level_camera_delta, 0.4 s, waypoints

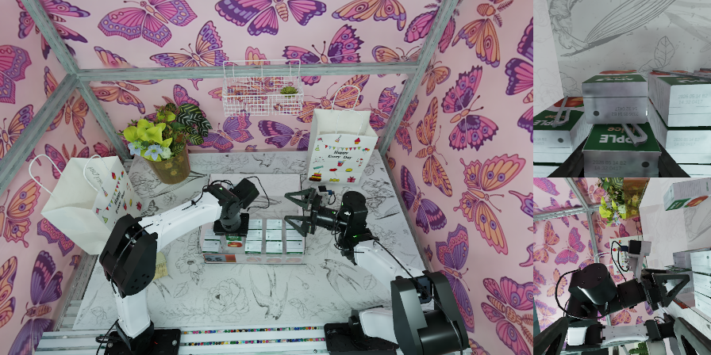R 59 685 435, -93 8 36, 2 98 -17, 92. L -112 820 431, -1 98 18, 100 2 -6, 50. Camera 919, -1 78 62, 100 1 0

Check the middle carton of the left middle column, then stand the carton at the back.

R500500500499499500500 L495390471502521492490
